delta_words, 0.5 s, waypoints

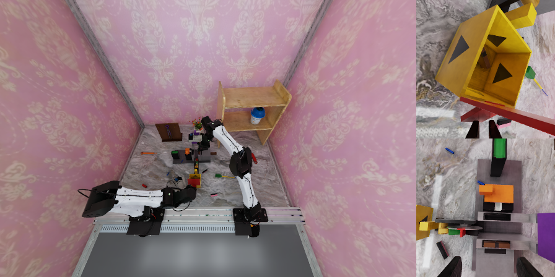R -61 726 498, -52 85 -4, -8 0 100, 54. L -84 834 243, 42 74 52, 67 -64 37, 11. Camera 898, 0 79 62, 100 0 0

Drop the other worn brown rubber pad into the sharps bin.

R down 27 away 15 tipnear 1 cw 2 tipright 1 close 1 L right 0 tipaway 0 close 1
